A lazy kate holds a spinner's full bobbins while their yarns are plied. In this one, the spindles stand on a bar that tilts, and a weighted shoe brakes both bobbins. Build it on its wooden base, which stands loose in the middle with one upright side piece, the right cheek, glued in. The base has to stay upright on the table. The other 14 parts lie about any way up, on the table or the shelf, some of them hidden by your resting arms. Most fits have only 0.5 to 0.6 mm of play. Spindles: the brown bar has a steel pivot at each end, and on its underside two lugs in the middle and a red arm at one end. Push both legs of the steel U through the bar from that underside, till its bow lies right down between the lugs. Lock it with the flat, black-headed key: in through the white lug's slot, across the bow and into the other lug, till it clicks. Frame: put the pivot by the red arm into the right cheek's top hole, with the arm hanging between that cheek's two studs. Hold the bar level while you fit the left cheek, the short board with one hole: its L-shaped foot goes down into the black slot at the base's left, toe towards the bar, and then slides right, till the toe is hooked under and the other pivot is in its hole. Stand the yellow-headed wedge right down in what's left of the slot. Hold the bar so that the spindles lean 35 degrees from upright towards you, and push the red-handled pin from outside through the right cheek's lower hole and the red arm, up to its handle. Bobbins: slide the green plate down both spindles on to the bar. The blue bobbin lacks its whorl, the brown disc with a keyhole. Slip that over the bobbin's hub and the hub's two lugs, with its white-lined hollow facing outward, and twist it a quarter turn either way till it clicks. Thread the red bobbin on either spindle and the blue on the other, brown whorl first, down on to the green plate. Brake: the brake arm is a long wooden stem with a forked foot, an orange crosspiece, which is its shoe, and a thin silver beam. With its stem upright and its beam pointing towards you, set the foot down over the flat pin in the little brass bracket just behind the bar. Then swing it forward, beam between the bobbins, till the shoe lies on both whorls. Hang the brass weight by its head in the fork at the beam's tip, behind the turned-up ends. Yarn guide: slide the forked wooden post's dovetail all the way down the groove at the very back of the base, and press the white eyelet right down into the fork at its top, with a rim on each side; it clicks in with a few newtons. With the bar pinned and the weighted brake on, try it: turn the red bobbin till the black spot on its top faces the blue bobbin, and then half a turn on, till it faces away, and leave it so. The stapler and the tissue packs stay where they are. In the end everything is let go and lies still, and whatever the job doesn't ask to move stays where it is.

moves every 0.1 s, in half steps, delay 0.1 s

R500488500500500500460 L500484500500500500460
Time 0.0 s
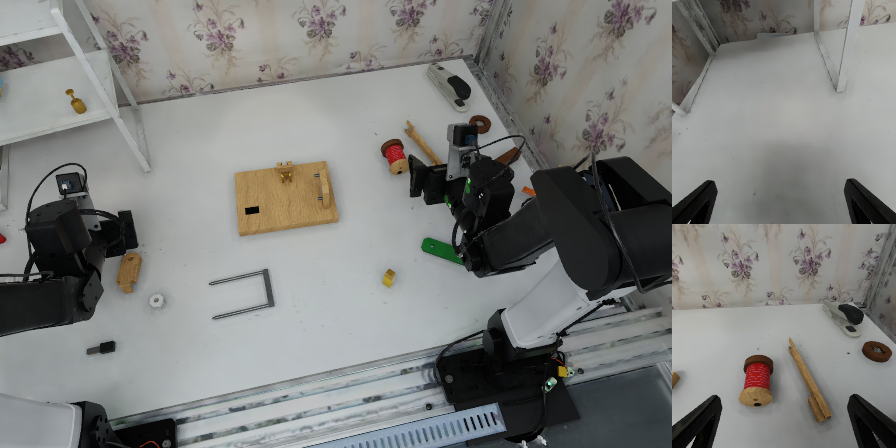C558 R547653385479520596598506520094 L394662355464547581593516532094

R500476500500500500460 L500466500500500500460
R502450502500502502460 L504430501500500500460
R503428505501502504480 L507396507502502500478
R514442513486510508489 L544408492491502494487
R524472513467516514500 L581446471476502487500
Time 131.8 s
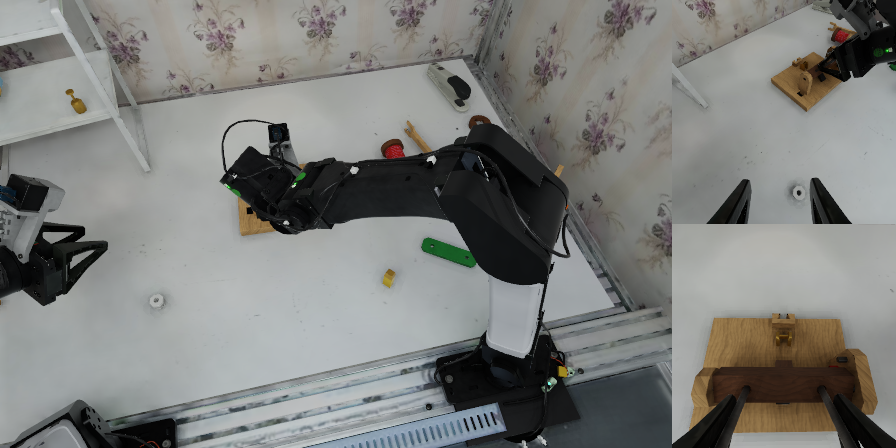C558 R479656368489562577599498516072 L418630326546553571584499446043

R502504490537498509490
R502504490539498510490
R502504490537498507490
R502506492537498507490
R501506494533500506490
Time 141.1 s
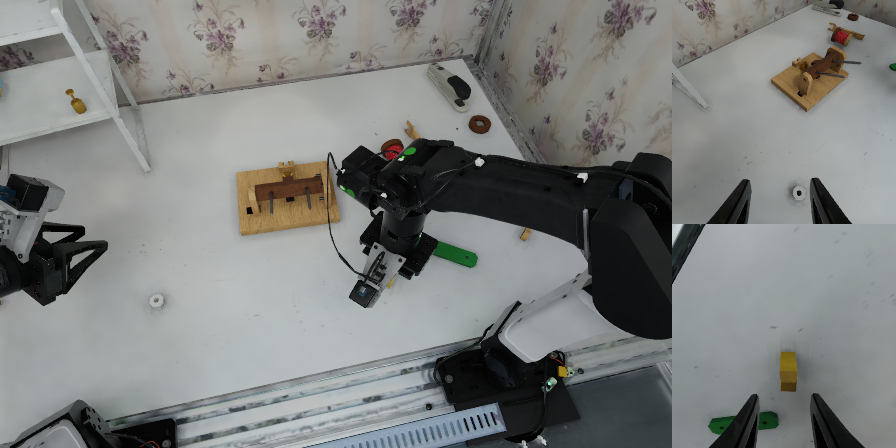C558 R526664329501600500418501557039 L418630326546553571584499446043

R493522507504506503500
R493526507504506503500
R493528507504504503500
R490518508503504505500
R490516510503504505500
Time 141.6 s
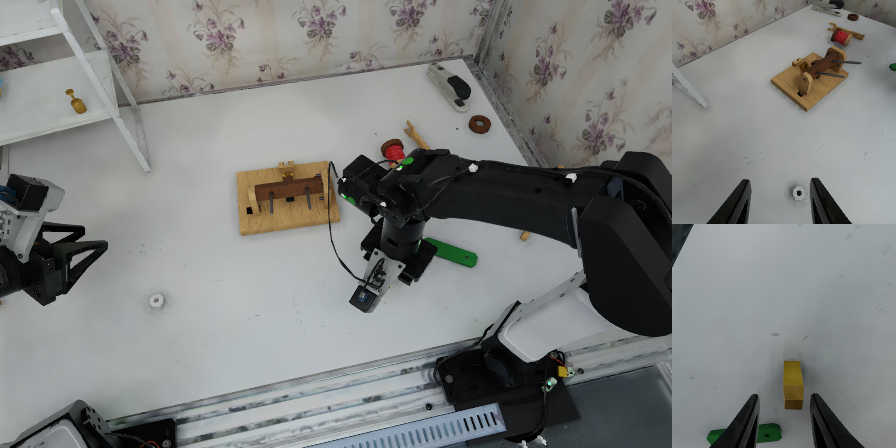C558 R527669329501600499419501558038 L418630326546553571584499446043

R488516510503504505500
R491520506
R493520507
R493518507
R491512506
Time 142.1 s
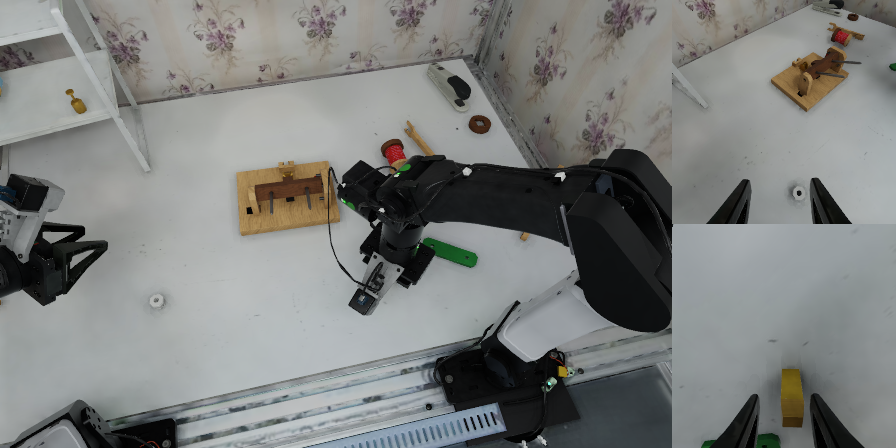C558 R526672329501600500419501558038 L418630326546553571584499446043

R491508506
R491504506
R493504505
R495502505
R495502505
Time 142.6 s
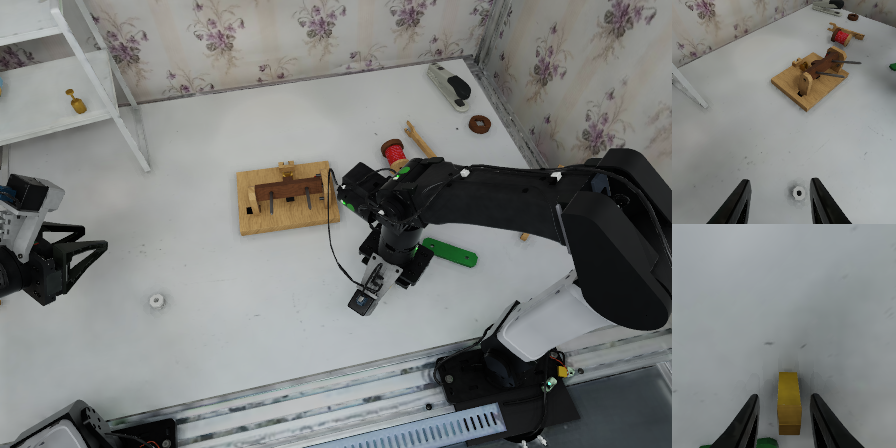C558 R526673330500600500419500558038 L418630326546553571584499446043

R495502503
R495502503
hold
hold
hold
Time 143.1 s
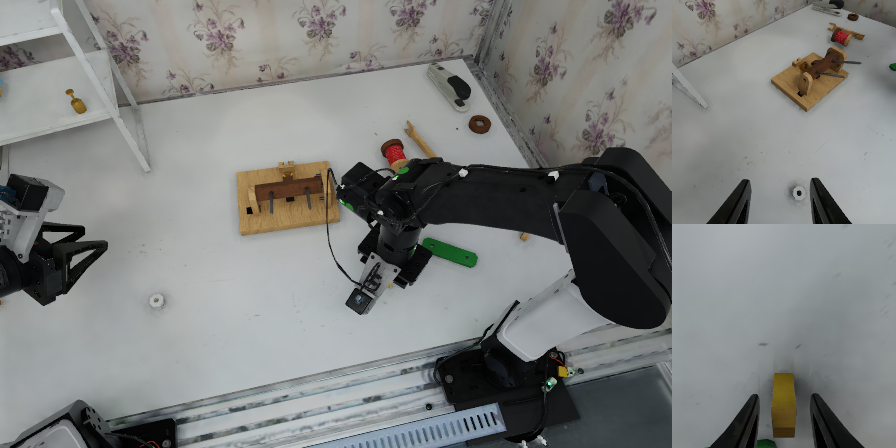C558 R525673330499600501420499559038 L418630326546553571584499446043

hold
R500500498500500500462
R500500498500500500462
R500500498500500500484
R500498500500500500485
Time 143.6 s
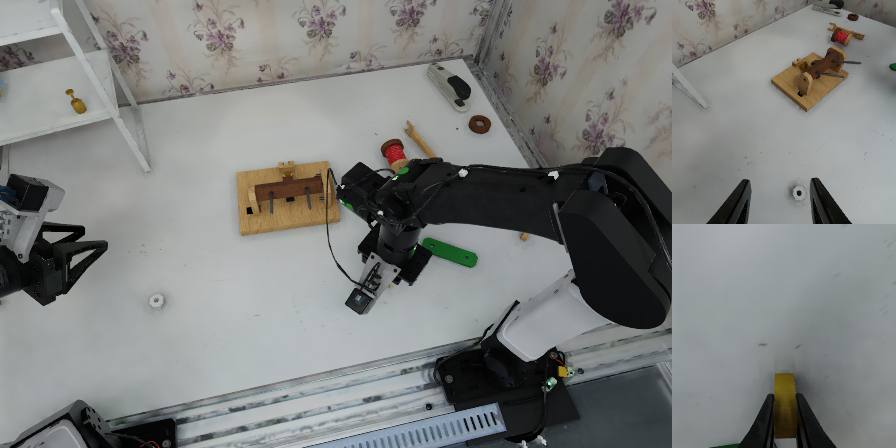C558 R525673330499600501420499560016 L418630326546553571584499446043

R500498500500500500485
R500498500500500500485
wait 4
R500488500 L520492502500508498495
R500478500 L540486504503516494495
R496464501499504504490 L572472508505530487500
R487452506500506508490 L596458510508538481500
R464446509500518522490 L622444513509548475500
R445448510495528534490 L640436515510552471500
